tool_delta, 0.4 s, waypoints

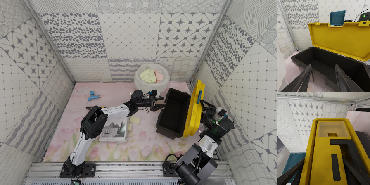R 375 637 416, -20 3 98, 6 100 -2, 86. L 160 676 473, 100 5 8, 8 0 -100, 59. Camera 887, 0 77 63, 100 0 0

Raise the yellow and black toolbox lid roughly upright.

R485503500499492501459 L488484476508495497506
